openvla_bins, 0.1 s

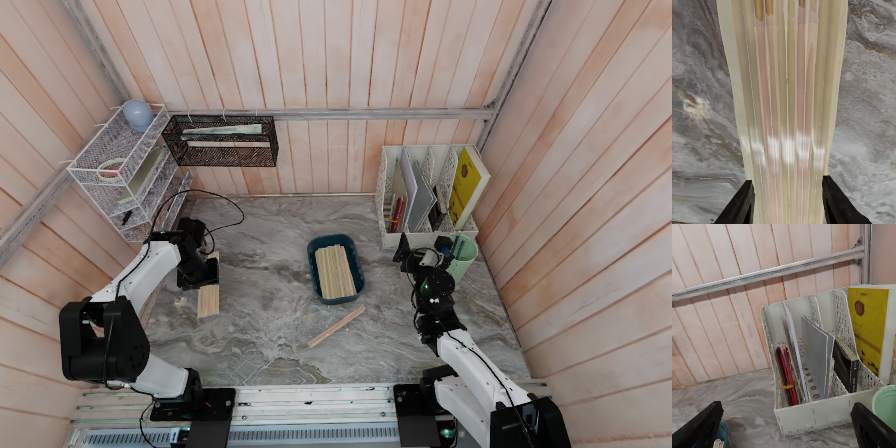R 224 42 775, 6 -80 60, 98 18 13, 91. L -375 175 853, -4 54 84, 97 -19 16, 48. Camera 885, 0 -63 -77

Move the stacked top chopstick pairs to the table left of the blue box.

128 128 128 128 128 128 255 120 134 132 128 127 128 125
